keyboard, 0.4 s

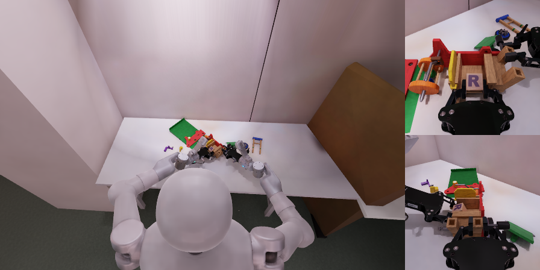R 129 1030 721, -66 21 72, 74 1 67, 18. L 40 1065 734, 67 44 60, 67 -1 -74, 29. Camera 1109, -1 78 63, 100 1 0

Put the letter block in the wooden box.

R> x14 L> w1 z13
